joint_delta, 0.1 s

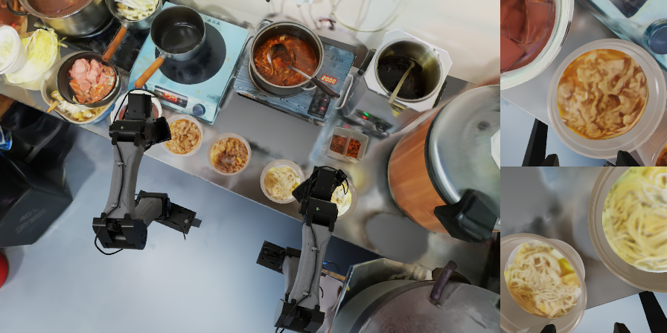R joints 8 62 58 -69 0 36, 213 -194 162, 29 6 -96, -44 -88 -19, 40. L joints 19 66 63 -70 6 -20, 222 295 171, 29 1 -96, 60 -78 18, 39. Camera 21 -86 1267, 18 8 -98, 37 -93 0

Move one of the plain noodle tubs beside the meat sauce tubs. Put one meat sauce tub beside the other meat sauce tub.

R569467405573520704499 L548471399577516384499
